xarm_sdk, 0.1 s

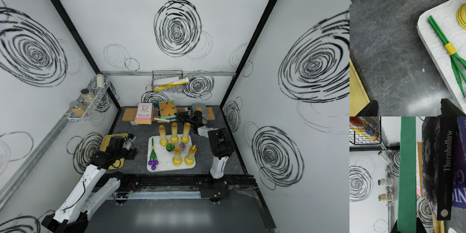R 445 -54 224, 45 89 -2, -4 0 -100, 15. L 179 241 174, 52 -20 -83, -35 -94 1, 73. Camera -110 -40 885, 63 -1 -78, -1 -100 0
right.set_servo_cartesian([444.9, -54.3, 223.7, -91.0, 1.9, -26.9])
right.set_gripper_position(139)
left.set_servo_cartesian([178.6, 240.7, 174.5, 179.6, -33.5, -20.1])
left.set_gripper_position(692)

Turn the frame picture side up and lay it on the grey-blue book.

right.set_servo_cartesian([444.7, -53.3, 235.8, -90.0, 0.1, -26.9])
right.set_gripper_position(0)
left.set_servo_cartesian([167.1, 303.5, 162.1, 181.0, -25.6, -15.6])
left.set_gripper_position(698)
